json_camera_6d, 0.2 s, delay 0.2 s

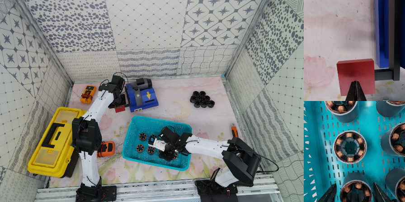R 58 285 958, -36 45 81, 31 -76 56, 55. L -203 24 1045, -6 30 95, 98 -16 11, 2. Camera 995, -1 -56 -83
{"right": {"position": [0.058, 0.285, 0.958], "rotation": [-0.877, -0.462, -0.136, 0.315, -0.764, 0.563], "gripper": 0.055}, "left": {"position": [-0.203, 0.024, 1.045], "rotation": [-0.188, -0.940, 0.284, 0.981, -0.163, 0.110], "gripper": 0.002}}

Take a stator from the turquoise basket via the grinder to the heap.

{"right": {"position": [0.059, 0.291, 0.965], "rotation": [-0.871, -0.469, -0.143, 0.312, -0.755, 0.577], "gripper": 0.054}, "left": {"position": [-0.203, 0.024, 1.045], "rotation": [-0.187, -0.940, 0.285, 0.981, -0.162, 0.109], "gripper": 0.002}}
